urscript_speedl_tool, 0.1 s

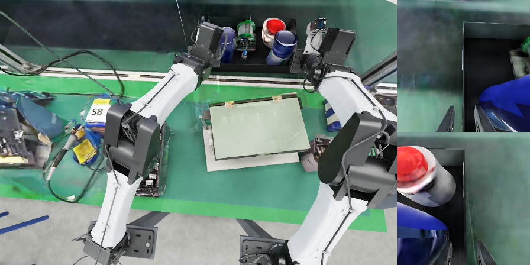R 326 584 426, 5 67 74, 100 -1 -6, 31. L 0 576 453, 6 65 76, 100 -3 -5, 25. Camera 626, -4 97 25, 100 4 0

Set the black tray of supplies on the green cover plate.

speedl(in_tool([-0.031, -0.001, 0.024, 0.00, 0.00, 0.00]), a=5) # right
rq_move(172) # right
speedl(in_tool([-0.021, 0.000, 0.024, 0.00, 0.00, 0.00]), a=5) # left
rq_move(188) # left
